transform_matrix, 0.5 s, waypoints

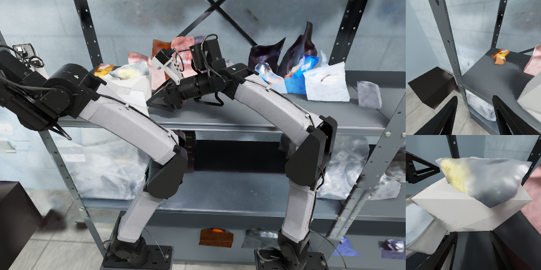R 237 181 425, 10 94 -33, 99 -11 -3, 55. L 124 398 477, 82 51 -26, 53 -85 1, 61. Camera -356 14 727, 81 4 -58, 5 -100 0
right matrix: 0.065 0.993 0.098 0.237 0.323 -0.114 0.940 0.181 0.944 -0.030 -0.328 0.425; gripper: 0.055
left matrix: 0.220 0.527 0.821 0.124 0.144 -0.850 0.507 0.398 0.965 0.007 -0.263 0.477; gripper: 0.061

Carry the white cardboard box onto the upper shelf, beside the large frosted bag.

right matrix: 0.026 0.998 0.049 0.234 0.318 -0.055 0.947 0.187 0.948 -0.009 -0.319 0.417; gripper: 0.054
left matrix: 0.219 0.528 0.821 0.124 0.146 -0.849 0.507 0.398 0.965 0.008 -0.263 0.477; gripper: 0.062
